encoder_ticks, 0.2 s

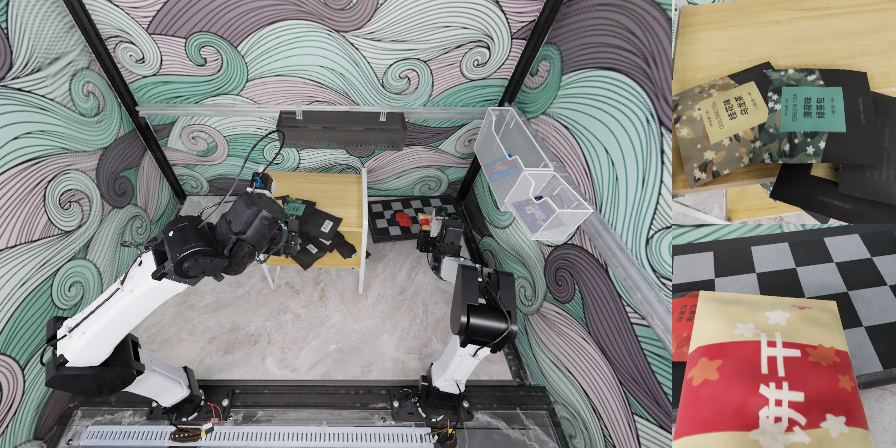R joints -11 101 52 17 -5 -3, 475 -378 105, 85 -7 -52, -8 -100 0, 56. L joints -58 88 115 -73 -38 -30, 269 73 399, 82 -13 -56, -17 -98 -2, 90. Camera -133 -61 873, 65 0 -76, 0 -100 0
1922,3199,2642,2245,1988,2014,56,1388,3044,3357,1213,1618,1707,90

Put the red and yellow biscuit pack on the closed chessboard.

1908,3288,2732,2271,1980,2011,53,1406,3104,3428,1267,1638,1762,90
